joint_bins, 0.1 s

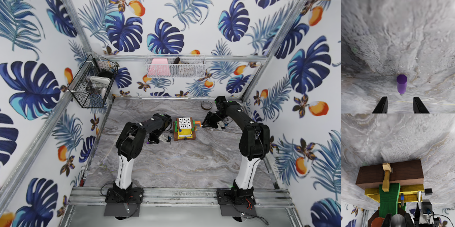R joints 8 114 96 -62 -31 107, 401 -164 123, 6 54 -84, -99 12 0, 15. L joints -29 119 86 -68 -22 60, 327 192 39, 2 42 -91, -100 3 -1, 30. Camera -137 54 907, 63 0 -78, 1 -100 0

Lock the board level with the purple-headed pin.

128 128 128 128 128 128 0 128 129 127 130 128 128 80
